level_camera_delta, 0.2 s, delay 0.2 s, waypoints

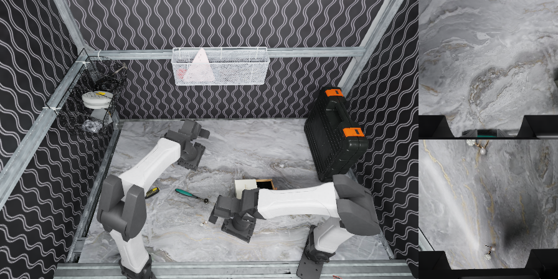R 130 829 240, -9 100 3, 40 0 91, 33. L -76 751 471, 17 91 37, 91 -1 -41, 27. Camera 874, 0 77 64, 100 1 0

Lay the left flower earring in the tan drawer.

R500522500500500500499 L501499500500500500501
